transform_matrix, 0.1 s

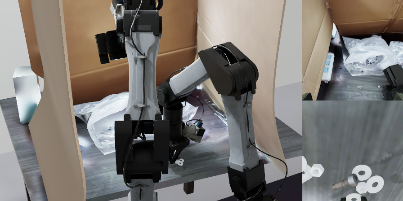R 303 -79 17, 1 1 -100, -100 -9 -1, 16. L 269 90 424, 84 -2 -54, -3 -100 0, 92. Camera -669 438 844, 79 -37 -49, -42 -91 0
right matrix: 0.091 -0.996 0.010 0.303 -0.996 -0.091 0.007 -0.079 -0.006 -0.010 -1.000 0.017; gripper: 0.016
left matrix: 0.536 -0.027 0.844 0.269 -0.017 -1.000 -0.021 0.090 0.844 -0.003 -0.537 0.424; gripper: 0.092

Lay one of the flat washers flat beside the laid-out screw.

right matrix: 0.092 -0.993 0.078 0.303 -0.996 -0.090 0.019 -0.079 -0.012 -0.079 -0.997 0.038; gripper: 0.010
left matrix: 0.535 -0.029 0.845 0.269 -0.019 -1.000 -0.022 0.090 0.845 -0.004 -0.535 0.424
